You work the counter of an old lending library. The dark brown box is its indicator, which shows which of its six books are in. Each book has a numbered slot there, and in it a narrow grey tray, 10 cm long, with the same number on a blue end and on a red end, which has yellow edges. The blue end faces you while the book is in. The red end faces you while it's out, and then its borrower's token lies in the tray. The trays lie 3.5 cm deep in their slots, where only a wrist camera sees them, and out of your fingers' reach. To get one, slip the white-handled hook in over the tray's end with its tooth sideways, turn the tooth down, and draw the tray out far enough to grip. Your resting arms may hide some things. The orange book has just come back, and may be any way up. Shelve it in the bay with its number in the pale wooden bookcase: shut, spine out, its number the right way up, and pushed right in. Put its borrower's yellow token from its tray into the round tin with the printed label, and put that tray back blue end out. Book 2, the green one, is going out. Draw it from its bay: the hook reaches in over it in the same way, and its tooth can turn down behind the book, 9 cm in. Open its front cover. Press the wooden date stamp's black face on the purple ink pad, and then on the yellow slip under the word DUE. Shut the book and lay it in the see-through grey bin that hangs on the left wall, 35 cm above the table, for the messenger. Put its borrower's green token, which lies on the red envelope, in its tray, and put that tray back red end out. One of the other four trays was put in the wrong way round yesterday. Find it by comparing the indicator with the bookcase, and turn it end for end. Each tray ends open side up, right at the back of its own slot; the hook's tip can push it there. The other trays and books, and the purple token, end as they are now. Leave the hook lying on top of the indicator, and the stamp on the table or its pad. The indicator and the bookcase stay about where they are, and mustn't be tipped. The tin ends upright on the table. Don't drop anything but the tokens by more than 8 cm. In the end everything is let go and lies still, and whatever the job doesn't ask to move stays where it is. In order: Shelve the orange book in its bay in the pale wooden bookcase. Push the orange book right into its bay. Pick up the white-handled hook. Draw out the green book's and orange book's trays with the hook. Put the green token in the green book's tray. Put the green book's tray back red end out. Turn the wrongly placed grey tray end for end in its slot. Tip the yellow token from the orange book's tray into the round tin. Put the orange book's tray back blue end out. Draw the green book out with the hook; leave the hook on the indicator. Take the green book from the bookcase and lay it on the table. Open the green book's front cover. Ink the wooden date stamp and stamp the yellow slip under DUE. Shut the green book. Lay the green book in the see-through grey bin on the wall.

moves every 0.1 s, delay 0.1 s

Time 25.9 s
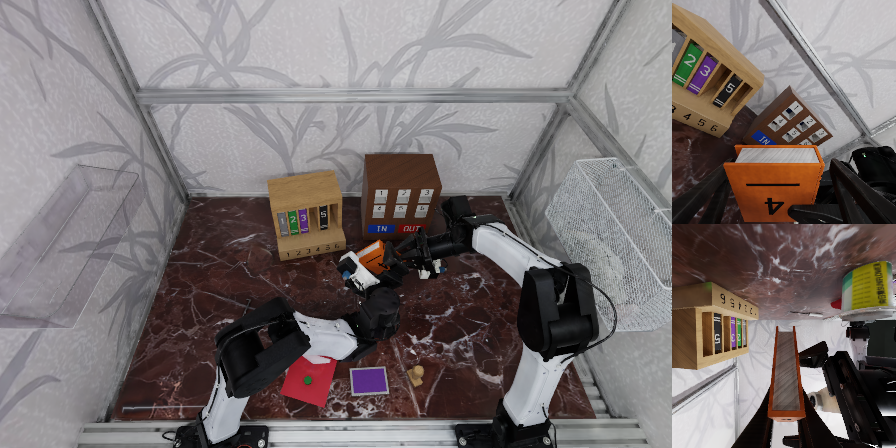C549 R532676376408540499501498400022 L521669373498499600570428501094

R501499502 L500507466
R499499501503499499490 L495509480499498503500
R497499501505498498490 L493512490498497504500
R493499502510496494490 L485514494497498507460
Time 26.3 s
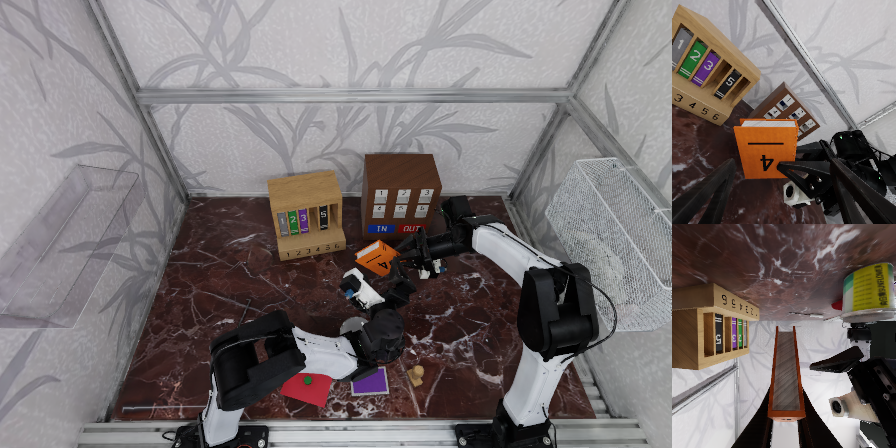C549 R532677376409542499500499400022 L523667365501498600567426498094

R490499504516494492490 L478516493495500510460
R489497506519493490490 L466520489493502514470
R491496508521493490490 L461522487491504516491
R493495508520494491490 L460525488490504517495
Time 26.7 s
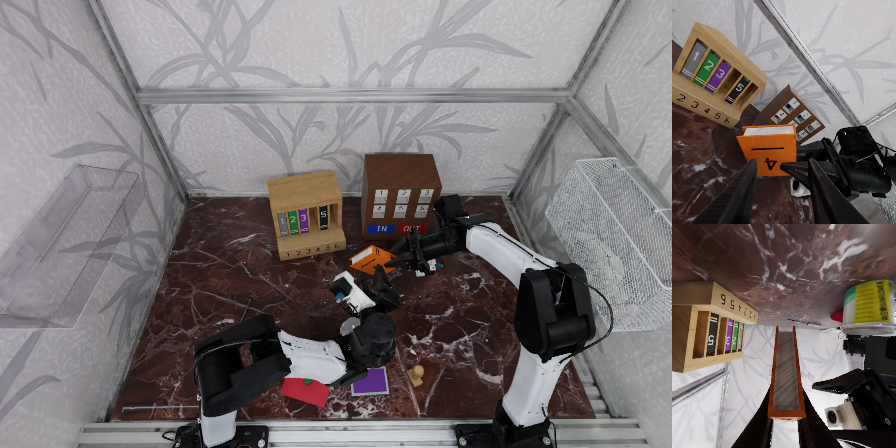C549 R528678376413549499507511401022 L515667361502501600572430499046

R494496508519494491490 L460528489490505518500
R494494508519494491490 L460531488489506520500
R493492510520494492490 L458534486488507521500
R495492509517495494490 L469531490490505518500
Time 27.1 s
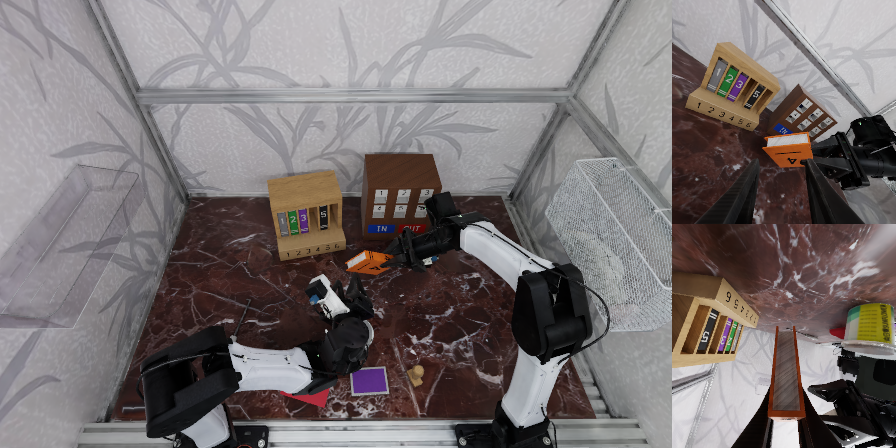C549 R526680377418557501515523404022 L501669357506508600579439500046

R495492509517495494490 L469531490489505518500
R495491510518495493490 L467534489488506520500
R493490510520494493490 L458536485487506523500
R494488510517495495490 L467532488489505519500
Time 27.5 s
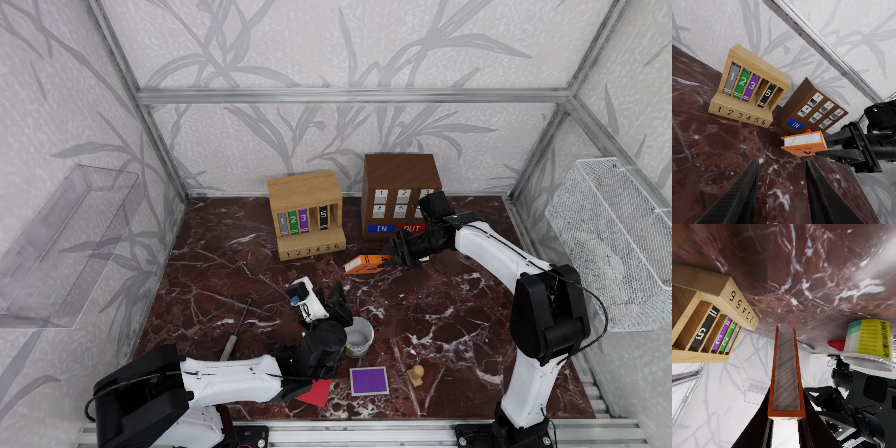C549 R524681377421562504520531407022 L493671354510514599584445500046

R494488511518495494490 L468534488489506521500
R494489512519495494490 L465538487487506523500
R492489512520494493490 L456539484487507525500
R494488511518495494490 L467533487489506521500
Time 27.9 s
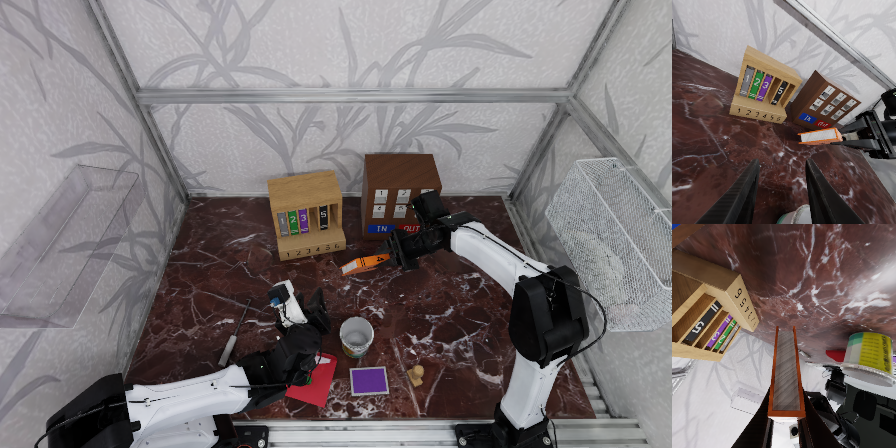C549 R522681378426567507528541413022 L480673351512521597589455499046

R494488512518495494490 L468537486487506522500
R494488513519495494490 L466541485485507524500
R493487514521495493490 L457543482484507525500
R494486513518495495490 L466537485487506521500
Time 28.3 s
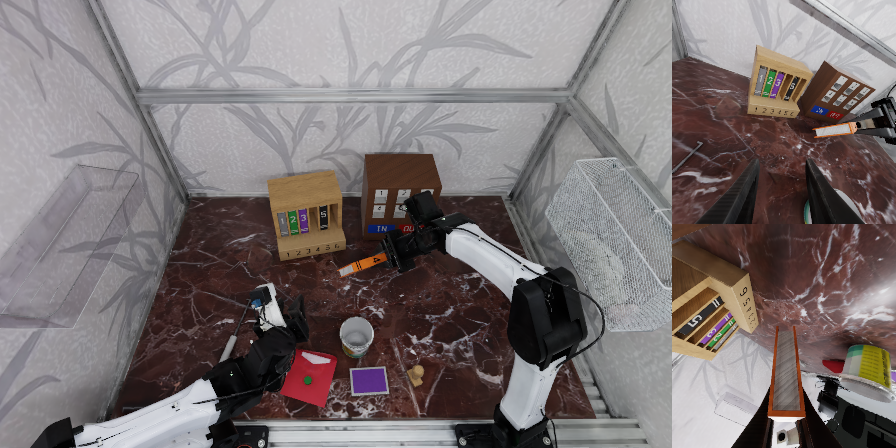C549 R520682378430571511536548420022 L469674347513527595593465497046

R494486513519495495490 L469540484486508522500
R494486514520495494490 L468545483483509525500
R492487514521495493490 L460545480483509525500
R493487513518495494490 L472537482485509520500
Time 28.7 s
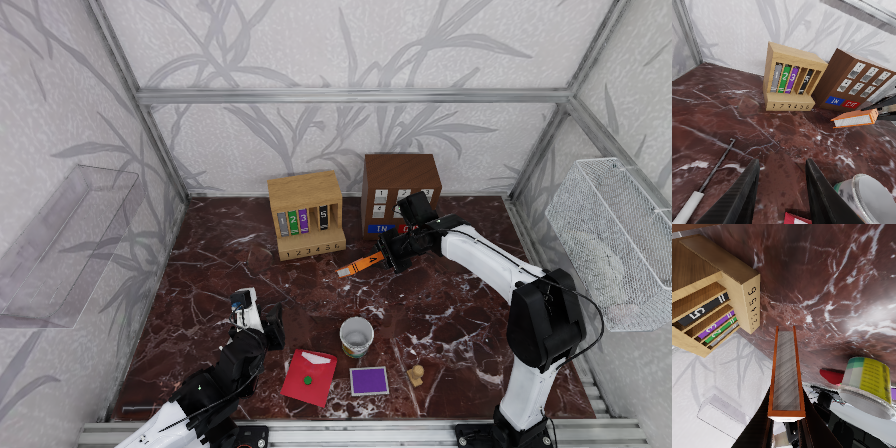C549 R518682379434574517543554428022 L457676344511533594597476497046

R493488513518495494490 L475540482483510521500
R494488514519495494490 L474544481480512522500
R492487515521495493490 L465538479482511520500
R493487514519496495490 L478531482485512515500
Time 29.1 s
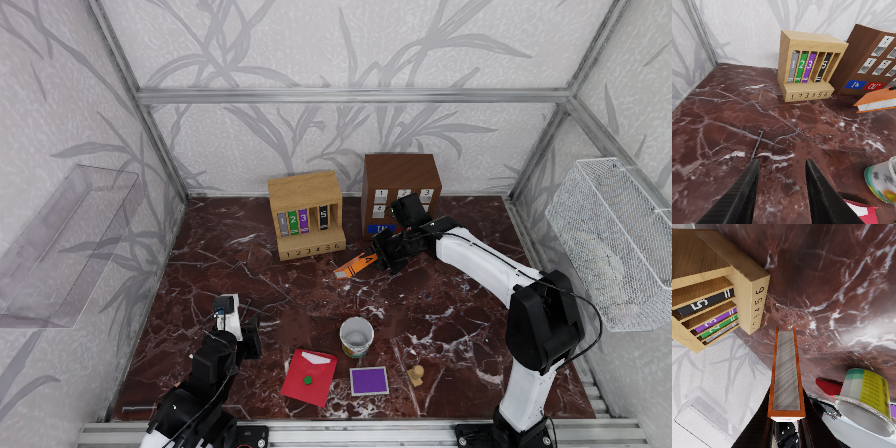C549 R516682379438575521549558435022 L446681341506542591599490498046

R494487514519496494490 L486528481485516514500
R495488514520495493490 L489526481485520513500
R494491513521495492490 L476522480486517514500
R495491512517496494490 L491518485489518509500
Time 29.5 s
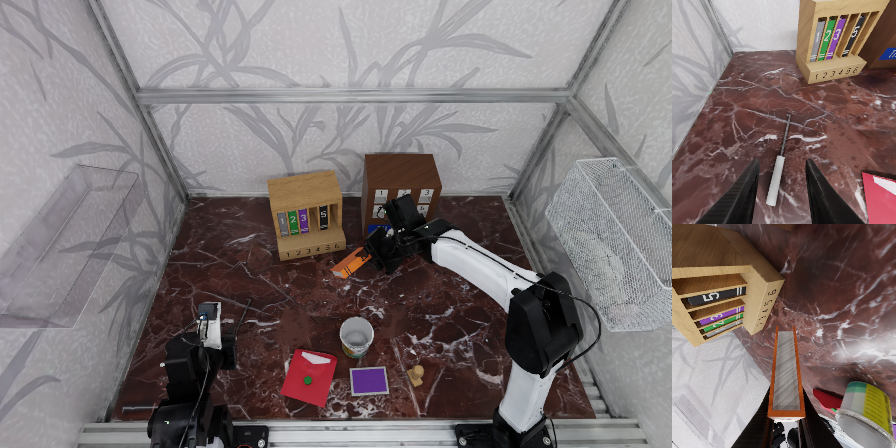C549 R513681381441576528556563446022 L432687336498553585600505500046

R493492513520495492490 L503523488488522505500
R492491515523494491490 L505527489488523502500
R489491515527493488490 L503534490487516498500
R488491515529492487490 L510537493487513494500
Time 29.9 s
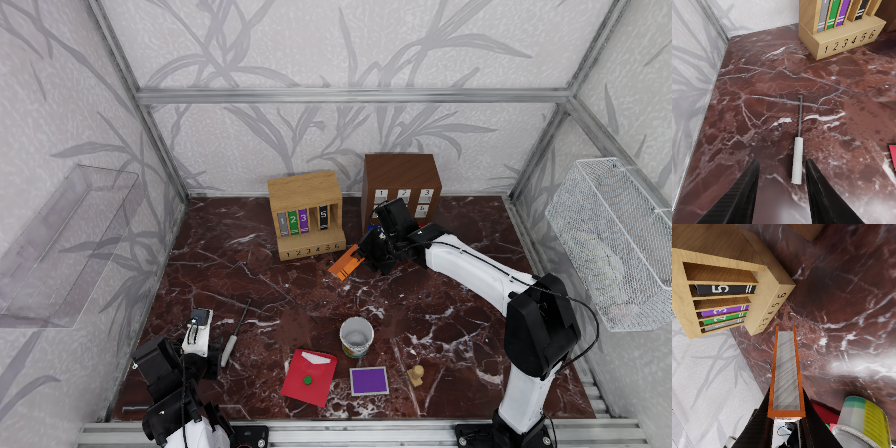C549 R510682381446576536565565461022 L424694332500565576599511491046

R488489517530492487490 L521535497490513491500
R489487520531492487490 L519536497490508490500
R489485521531493487490 L514529497492504491500
R489486521532493487490 L510521497495502493500
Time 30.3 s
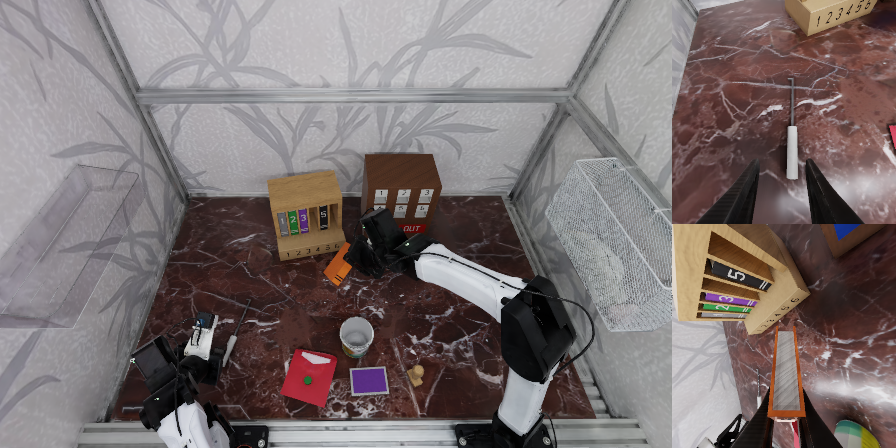C549 R505683382451574547576562482022 L428701331511570570598506479046

R488487520531493487490 L506515497496500494500
R489488520531493487490 L505513496496500494500
R488487521531493487490 L506513496496500494500
R487488521531493487490 L507513496495500494500
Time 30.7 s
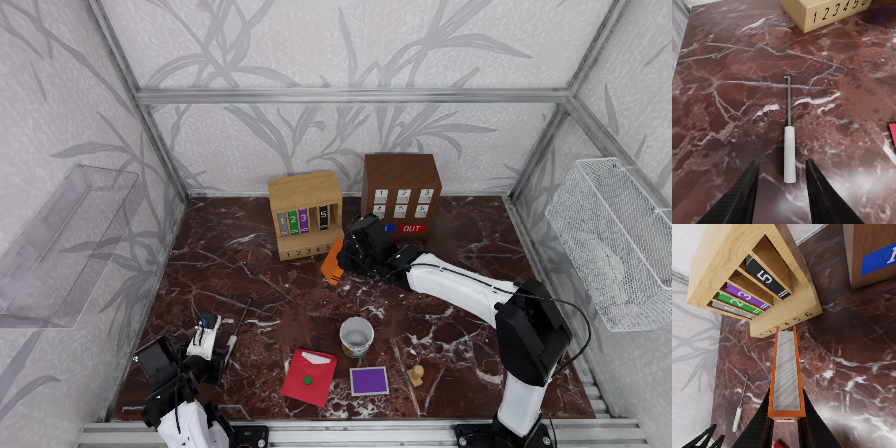C549 R501682383454567559584554505022 L428702332511570570598506479046

R487489521531493487490 L507513496495500494500
R486492520531494486490 L506513495495500494500
R486495520530494486490 L506513495495500494500
R486497519530494486490 L506513495495500494500
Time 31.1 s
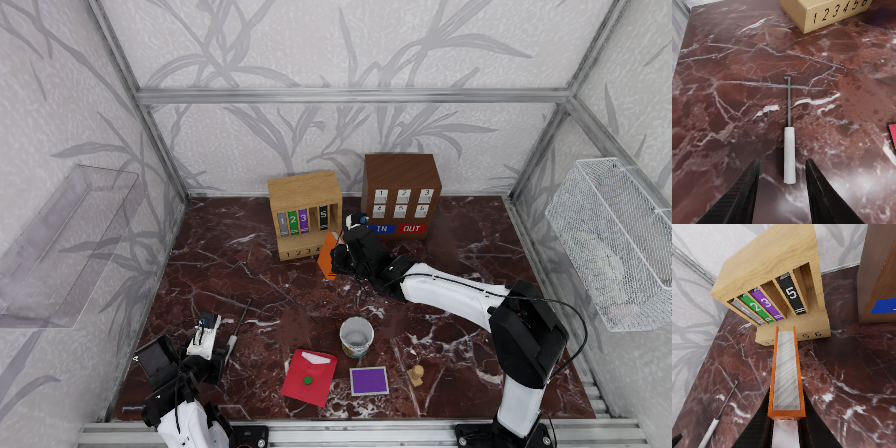C549 R497681385455556570588539525022 L428702332511570571598506479046

R486497519530494486490 L506513495495500494500
R486494519530494486490 L506513495495500494500
R485492519529495487490 L506513495495500494500
R485491518529495488490 L507513495496500495500
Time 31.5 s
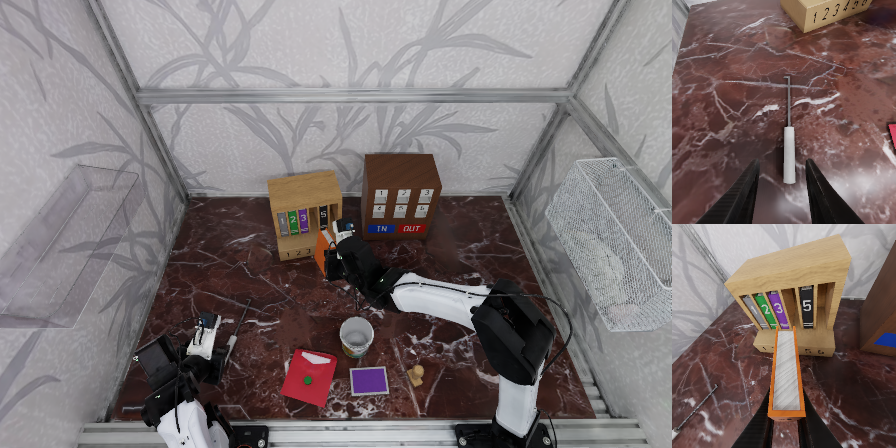C549 R493682387455547576589522539022 L428702332511570570598505479046

R486494522525496491490 L507513495496501495500
R487498525521498493490 L506511496496500495500
R489501530515500496490 L505509496497500496500
R490498533511501499490 L505509496497500496500
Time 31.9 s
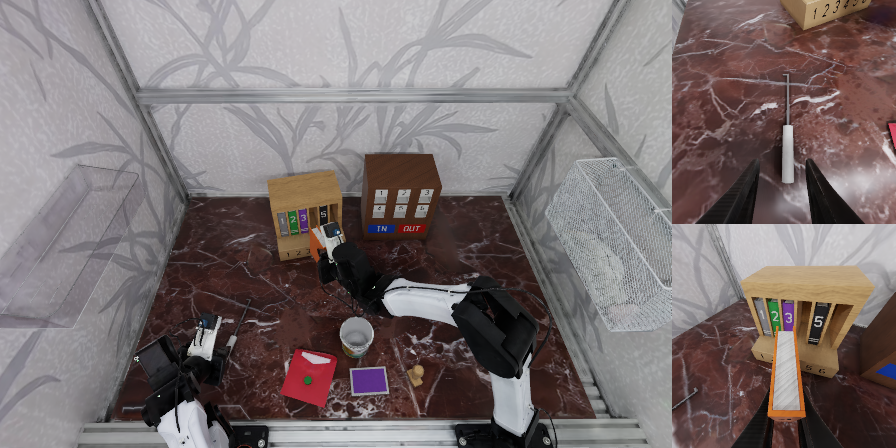C549 R488686390454538580587503549022 L428703332512571570598504479046

R491490531509502502490 L505508497497500496500
R493487530509502503490 L505508497497500496500
R494489526507502503490 L504509496497500496500
R494494523506501503490 L504508496497500496500
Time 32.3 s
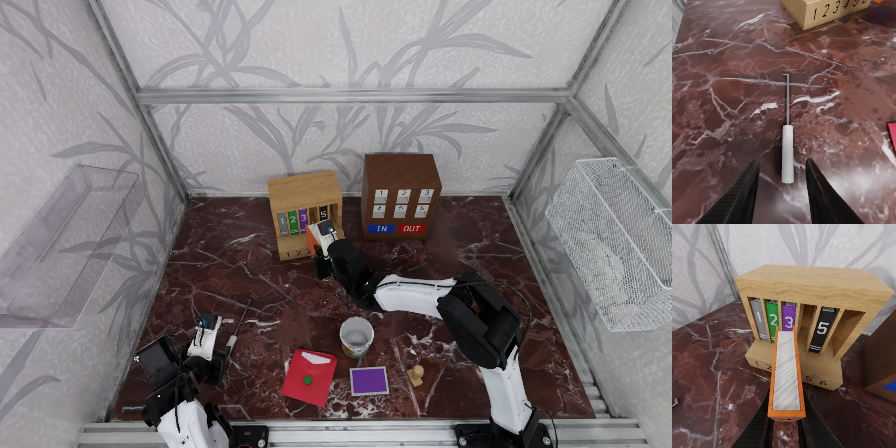C549 R486686396454535582588501548022 L429703332512571570598504479046

R495497521505501502490 L504508497497500496500
R496497520505501502490 L505508497497501496500
R495496520505501502490 L505508497497501496500
R495496520505501502490 L505508497497501496500
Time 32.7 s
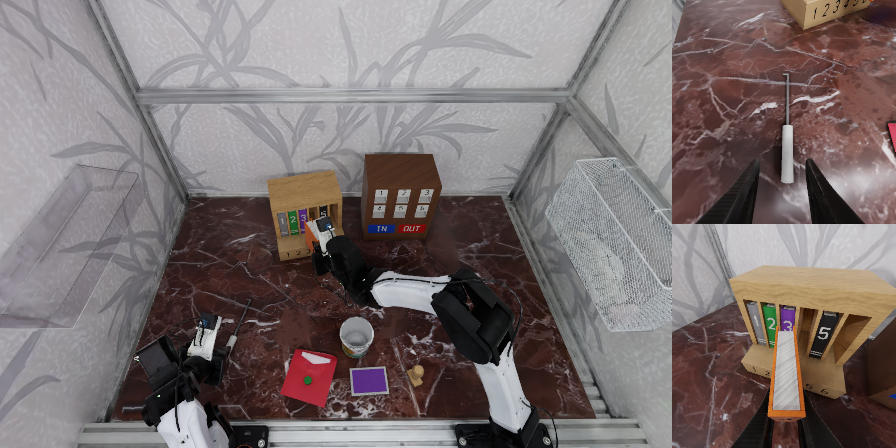C549 R485687399454535582587501549022 L429703332512571569598504479046

R496496518505501502490 L505508497498501496500
R497496515505502502490 L505507497498501497500
R499496513505502502490 L505507497498501497500
R499494512505502502490 L505507497498501496500
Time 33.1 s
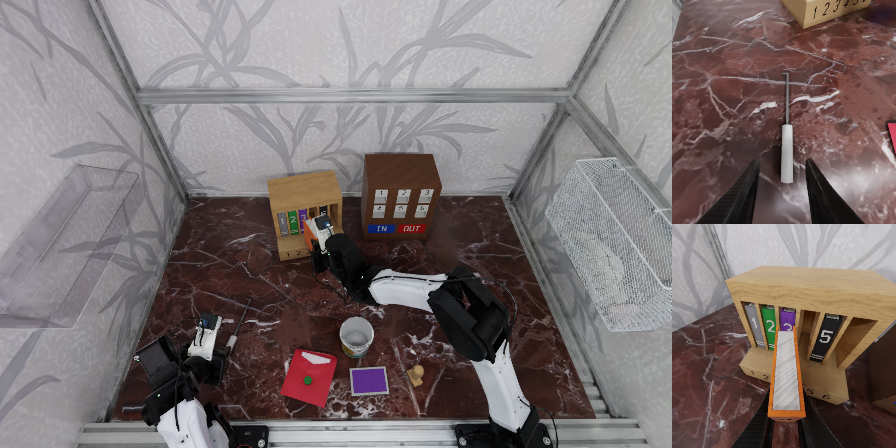C549 R484687401454535582587501549022 L429703332512571569598503479046

R499493513505502502490 L505507497498501496500
R499493513505502502490 L505507497498501496500
R499493512505502502490 L505507497498501496500
R499493512505502502490 L505507497498501496500
R499493512505502502490 L505507497498501496500
R499494512505502502490 L505507497498501496500
R499493512505502502490 L505507497498501497500
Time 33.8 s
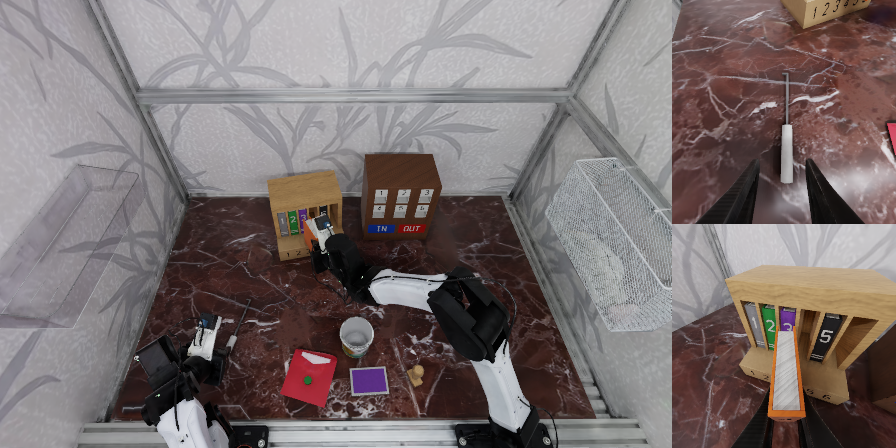C549 R484687401454534582587501549022 L429704331513571569598502479046

R500494511504502502490 L504505498
R500494510504502502490 L503502499
R500494510504502502490 L502501499
R500494509504502502490 L502501499
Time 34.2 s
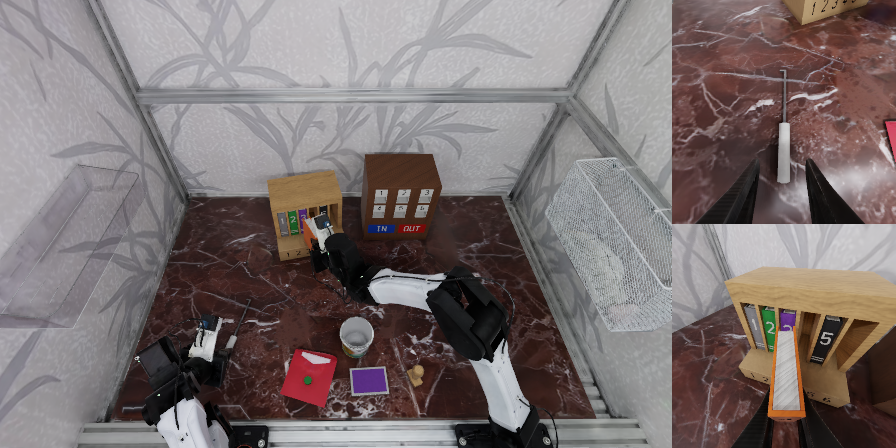C549 R484687401454534582587501549022 L429705331514572568598501479046

R500495509504502502490 L502501499
R501495509504502502490 L502501499
R500495509504502502490 L502501499
R501496509503502501490 L502501499
R501496509503502501490 L502501499
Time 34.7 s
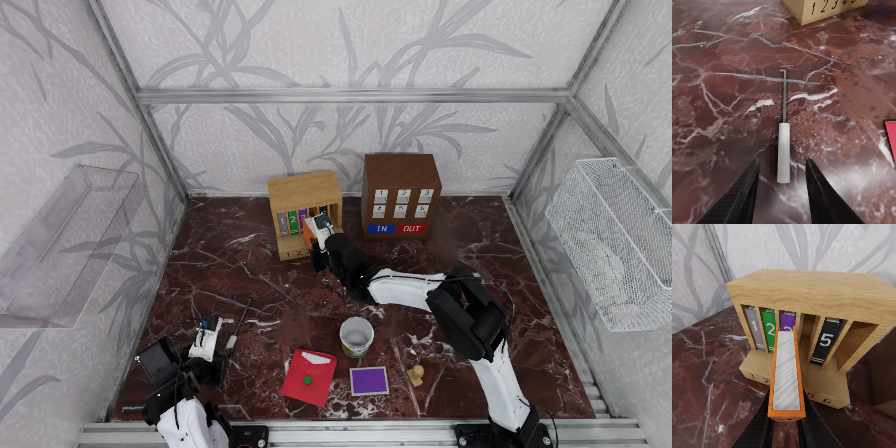C549 R484687401454533582587501549022 L429705331514572568598501479046

R501496509503502501490 L502502499
R501496509503502501490 L501501499
R501496509503502501490 L501501499
R501497509503502501490
R501497507503502501490 L501501499
R501497505
R500497503 L501501499
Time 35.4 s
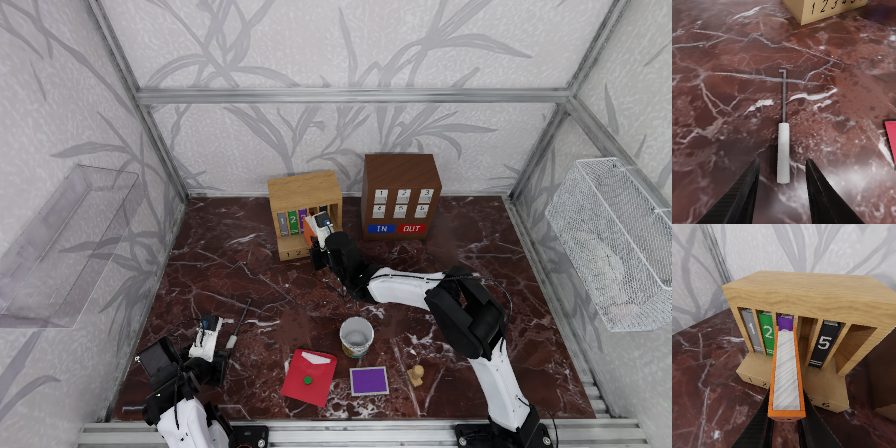C549 R484687403454532583588501548022 L429705331515572568598500479046

R500497503 L501501499
R500497503 L501501499
R500498503 L501501499
R500498503
R500498502
R500498502
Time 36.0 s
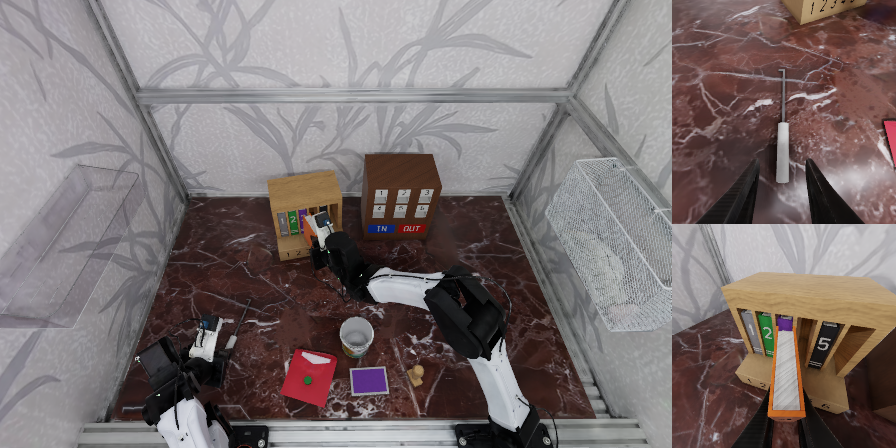C549 R484687403454531583588501548022 L430705331515572568598500479046

R500498502
R503498503
R505498505
R507498507501502501490
R508499507
R507499506
